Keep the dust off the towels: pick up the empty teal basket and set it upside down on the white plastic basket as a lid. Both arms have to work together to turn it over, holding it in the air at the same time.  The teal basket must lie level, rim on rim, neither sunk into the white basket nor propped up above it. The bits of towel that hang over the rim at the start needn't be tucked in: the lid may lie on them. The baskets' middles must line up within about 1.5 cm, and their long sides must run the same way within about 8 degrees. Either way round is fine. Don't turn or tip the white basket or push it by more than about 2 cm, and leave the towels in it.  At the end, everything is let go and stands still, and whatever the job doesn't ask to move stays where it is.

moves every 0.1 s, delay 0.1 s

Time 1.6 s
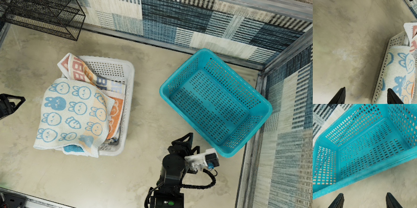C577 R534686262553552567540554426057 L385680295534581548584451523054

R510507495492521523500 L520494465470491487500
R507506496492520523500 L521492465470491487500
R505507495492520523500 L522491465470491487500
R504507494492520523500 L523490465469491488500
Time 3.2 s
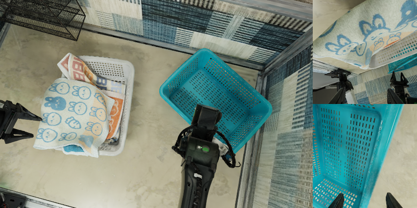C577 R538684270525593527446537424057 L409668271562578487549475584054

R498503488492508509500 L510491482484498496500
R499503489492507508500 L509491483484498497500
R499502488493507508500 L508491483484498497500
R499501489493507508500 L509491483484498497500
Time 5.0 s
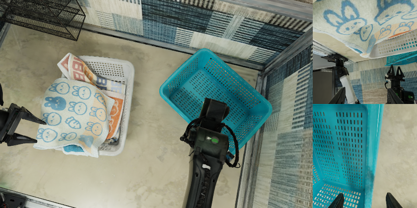C577 R537684271515597522432526431057 L414665267567571478543487589054

R501502489494501501500 L501496488492501499500
R501502489495501501500 L501496488492501499500
R501502489495501501500 L501496488492501499500
R501502489494501501500 L501496489492500499500
R501502489494501501500 L501496489492500499500
R501502489495501501500 L501496490494500500500
R501502489495501501500 L501497491494500500500
R501502489495501501500 L501497491494500500500
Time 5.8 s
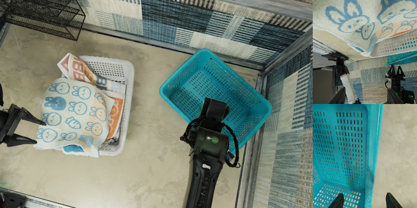C577 R537684271515597522432526431057 L414664266567570477543489590054

R501502489494501501500 L500497492494500500500
R501502489494501501500 L500497492495500500500
R500501490495501501500 L501497492495500500500
R501501492496501501500 L501497492495500500500
R501501493496501501500 L501497492495500500500
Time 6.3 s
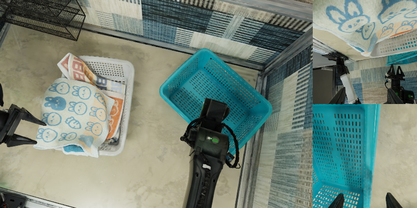C577 R537684270514597520432524431057 L414664266567570476543489590054

R501501493496501501500 L500497492495500500500
R501501493496501501500 L500497492495500500500
R500501493496501501500 L500497493495500500500
R500501493496501501500 L500497494496500500500
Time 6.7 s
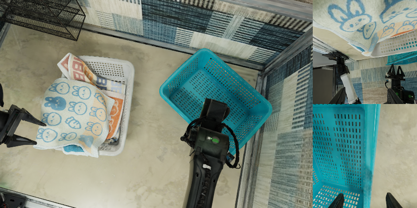C577 R537684270514597520432524431057 L414664266567570476543490590054

R500501494497501500500 L501497494496500500500
R501501495497501500500 L501498495496500500500
R501501495 L501498495496500500500
R501501495 L500498495496500500500
R501501496 L500498495496500500500
R502512499 L500498495496500500500
R504522501 L500498495496500500500
R505528503 L500498495496500500500
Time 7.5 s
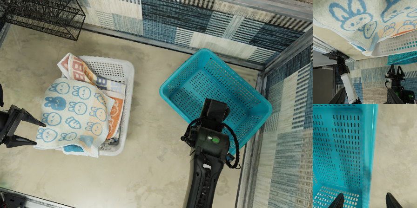C577 R537685269514597519432523431057 L414664265567570475543490590054

R505531502 L500499496497500500500
R504522500 L500499496
R504518500 L500499497
R504516499 L500499497
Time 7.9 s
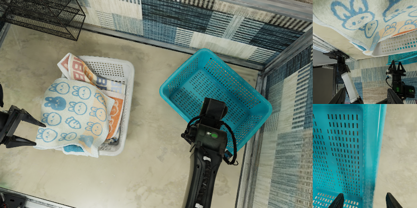C577 R538692271514597519432523431057 L414664265567570475543491590054

R503518497 L500499496
R502520496497501500500 L500499496
R502519496497501500500 L500499497
R502518497 L500499496
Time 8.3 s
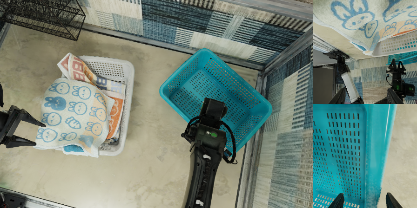C577 R539695272514597519431523431057 L414664265567570475543491590054

R503517497 L500499496
R502515496497501500500 L500499497
R502513494497501500500 L500499496
R501510493497501500500 L500499497
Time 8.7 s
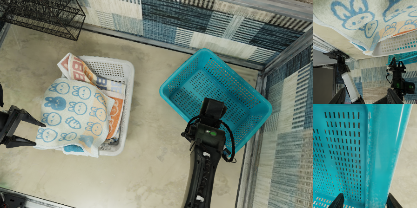C577 R539697273514597519431524431057 L414664265567570475543491590054

R501509493497501500500 L500499497
R501508493497500500500 L500499496
R501508493497500500500 L500499496
R500508493496501501500 L500499496
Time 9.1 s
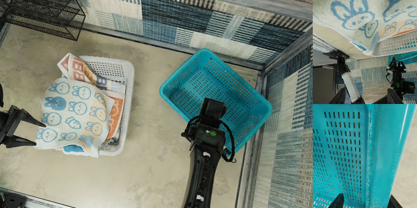C577 R540697273514597520431524431057 L414664265567570475543491590054

R500508493496501501500 L500499497
R500508493496500501500 L501499497
R500507493497500500500 L500499497
R500506493497500500500 L501499497
R500507493497500500500 L500499497
R500507493497500500500 L500499498
R500506493497500500500 L500499498
R500507493497500501500 L500499498
R500507492497500500500 L500499498
R500507493497500500500 L500499498
R499507493497500501500
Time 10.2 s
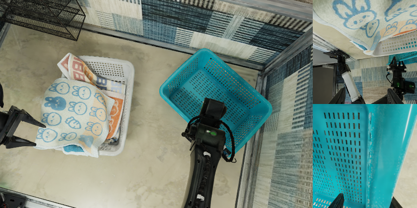C577 R540698273514597520431524432057 L414664265567570474543492590054

R499506493497500500500
R499506493497500500500
R500506493497500500500
R500506493497500500500
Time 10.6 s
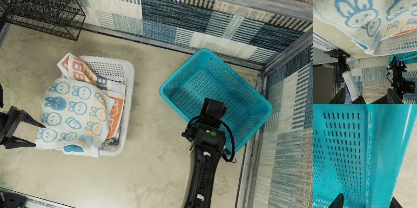C577 R540698273514597519431524432057 L414664264567569473543493590054

R500506493497500500500
R499506493497500500500
R499506493497500500500
R500505494497500500500
R500504494
R500504495
R500504495497500500460 L504497497496499498500
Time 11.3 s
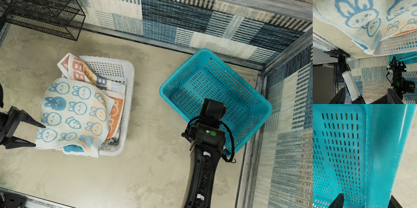C577 R540698273514597519431523431057 L414664264567569473543493590054

R500504495497500500460 L508495495492498497500
R500504495497500500463 L514490490485497496500
R500504495497500500482 L517487487480496495500
R500504495498500500489 L519484485477495494500
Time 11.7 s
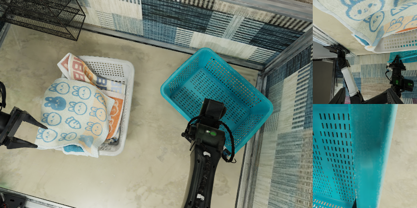C577 R540698273514597519431524431012 L418662262570564468541501591054

R500504495497500501489 L519482484475494493500
R499495494498496498489 L519480484474494493500
R499485493499492496490 L519479485474494493500
R499471491499485492490 L518479487473495494500
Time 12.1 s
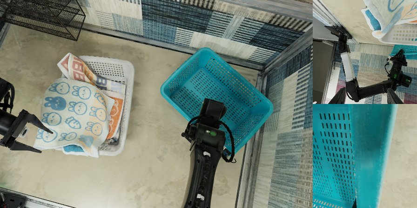C577 R540698273515597519432524431012 L424657258575551458538519591054

R498457488500479488490 L517478488473495494500
R497459489500481489490 L512483491479496496500
R499450492503481487490 L511482491479496496500
R499444496506479485490 L512480491478496495500
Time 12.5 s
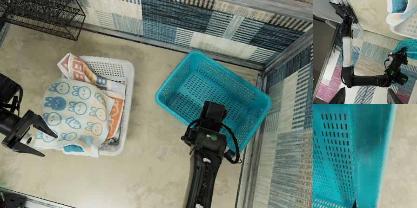C577 R539692268516597517445523420011 L428652256579538452536536586054

R500451501507482487490 L510484493481497496500
R498444503509480486490 L509486493482497496500
R500439504510479484491 L508487494483498497500
R501447504509483486492 L506489496487498497500
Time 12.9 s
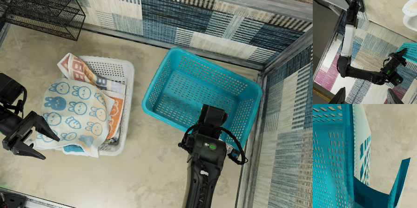C577 R539685265520596520460527412009 L431649254581529449535546581054

R500441504510482485492 L504493497491499498500
R499436504511480484492 L501496499494499499500
R496430503512476483492 L500497499496499499500
R495425502513474482492 L500498499496499500500
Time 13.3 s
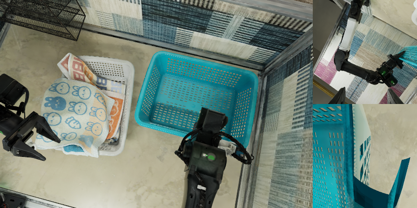C577 R538675263525594525479530407009 L432647254582524448535551578054

R494424501513473481492 L500498499496499500500
R493426501513474481492 L500498499497500500500
R491430500512474481492
R490432499512474481492 L500498499
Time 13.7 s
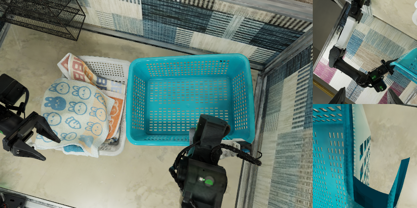C577 R536660262529589536508535407009 L432647254582524448535552578054

R488433498512473481492 L500499498
R487433498512473481492 L500499498
R485433498513473481492
R483434499513474481492
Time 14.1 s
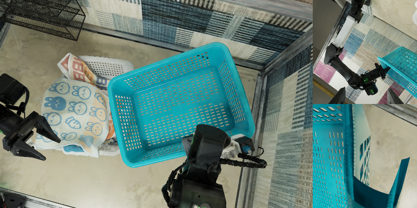C577 R534649259531584545536533413009 L432647254582524447535553578054

R481437498513474482492
R479439498513474482492
R478441496513474482492
R477441496513473483492
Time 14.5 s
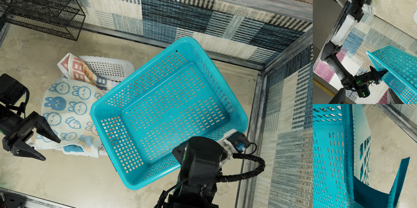C577 R528637257530578555564526428009 L433646254582523447535553577054

R475442496514473483492
R474443497514473484492
R471446496514473484492
R470448496513473484492
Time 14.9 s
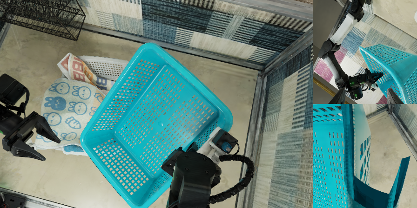C577 R523630255527574562581517444009 L433646253582523447535553577054

R468451496513474484492
R466452496513474484492
R466456497513476486492
R468460498513479488492
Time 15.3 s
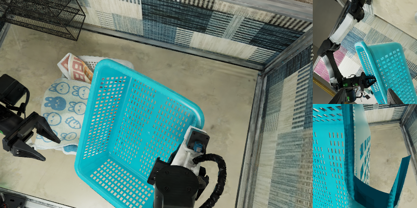C577 R514623254520570568595504468009 L432646253582523447535553577054

R473463499513483490492
R482465499513489493492
R486466500513492495492
R488466501514495497492
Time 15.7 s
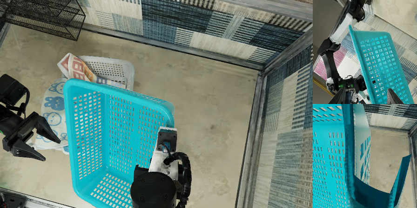C577 R507622254514569571599494486009 L432646253582522447535554577054

R487467501513495498492
R487469502513496499492
R488469502513496499492
R488471504513496499492
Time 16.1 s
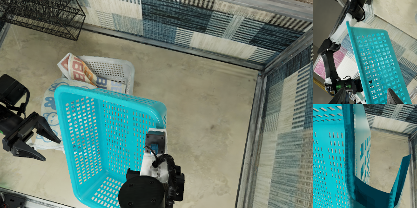C577 R503620253513568572599490492009 L432646253582522447535554577054

R488471504513497499492
R491471504513498501492
R495472504513499502492
R497472504512500502492
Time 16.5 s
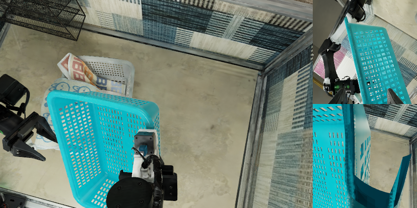C577 R501620253512568572599488495009 L432646253582522447535554577054

R497472504512500502492
R497472504513500503492
R497473505512500503492
R496473505512500503492
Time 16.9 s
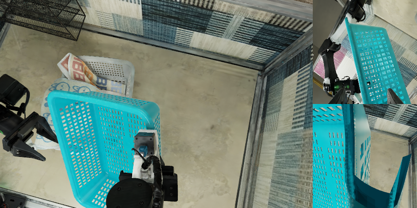C577 R501620253513568573599487495009 L432646253582522447535554577054

R496473505512500503492
R496473505512500503492
R496474505512500503492
R496474505512500503492
R497476505511500503492
R497477505511500503492
R497477505511500503492
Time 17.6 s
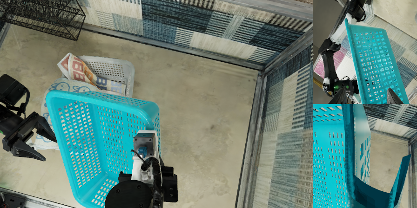C577 R501619253512567573599487495009 L432646253582522447535554577054

R497478505511500503492
R497478505511500503492
R497478505511500503492
R497478505511500503492
R497478505511500503492
R497479505510500503492
R498481503509500503492
R499486502506500502492
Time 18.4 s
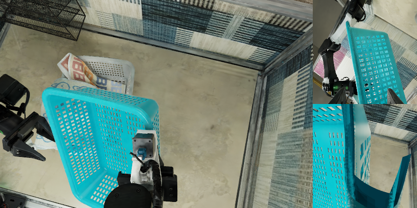C577 R500616254512564576599488495009 L432646253582522447535554577054

R499490502505500502492
R499492502504500502492
R499493502503500502492
R499493501503500502492
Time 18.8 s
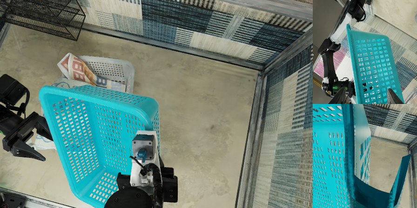C577 R500615254511562578599489494009 L432646253582522447535554577054

R499494501503500501492
R499494501503500501492
R499494501503500501492
R497495503504500502492
R495496505505499502492
R495498506505499502492
R495502508504499502492
